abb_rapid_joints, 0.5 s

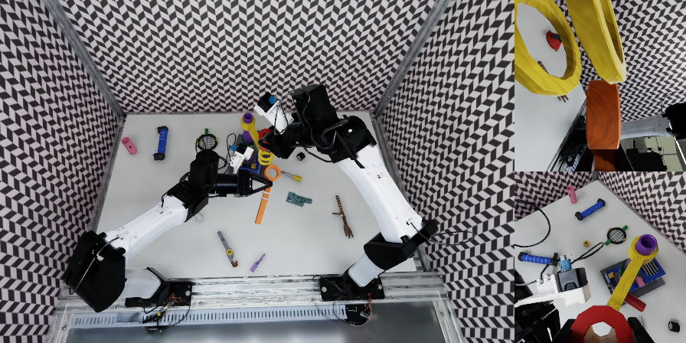R joints 34 96 120 -66 -15 -13, 333 -31 374, 45 60 -66, 80 -60 0, 42. L joints -35 81 52 13 50 -58, 250 -32 264, 5 -98 -18, -32 -18 93, 16. Camera -92 19 943, 49 -3 -87, -3 -100 2
T_ROB_R: MoveAbsJ [33.6,96.3,119.8,-65.7,-14.8,-13.3], vmax, fine, tool0;
T_ROB_R: g_MoveTo 41.7;
T_ROB_L: MoveAbsJ [-35.3,81.2,52.3,12.8,49.9,-57.9], vmax, fine, tool0;
T_ROB_L: g_MoveTo 15.7;

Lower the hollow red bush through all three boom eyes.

T_ROB_R: MoveAbsJ [34.0,96.8,121.1,-67.3,-13.0,-12.4], vmax, fine, tool0;
T_ROB_R: g_MoveTo 0.0;
T_ROB_L: MoveAbsJ [-34.1,83.3,53.3,15.1,53.0,-58.0], vmax, fine, tool0;
T_ROB_L: g_MoveTo 0.0;
